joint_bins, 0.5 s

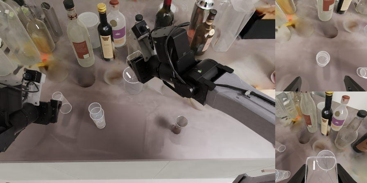R joints 38 89 76 -20 3 0, 376 -19 245, 68 48 -56, 58 -81 1, 50. L joints -10 54 38 -30 1 0, 283 266 146, 69 -12 -72, -17 -99 0, 75. Camera 3 3 702, 49 -4 -87, -3 -100 3

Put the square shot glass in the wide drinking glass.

121 144 133 134 126 127 19 128 131 126 129 128 128 208
